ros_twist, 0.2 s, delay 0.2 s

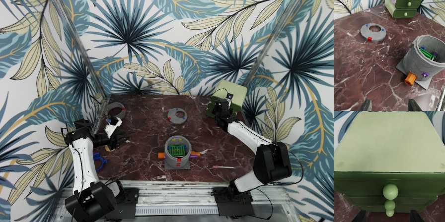R 455 -311 214, 78 -45 -43, -50 -86 0, 47. L 238 265 254, 45 -74 -50, -78 -60 19, 39. Camera -99 68 890, 61 -2 -79, -1 -100 2

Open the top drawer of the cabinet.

right_twist: {linear: {x: 0.052, y: -0.036, z: -0.033}, angular: {x: -0.04, y: -0.05, z: -0.08}}
right_gripper: {position: 0.047}
left_twist: {linear: {x: 0.000, y: 0.000, z: 0.000}, angular: {x: 0.00, y: 0.00, z: 0.00}}
left_gripper: {position: 0.040}
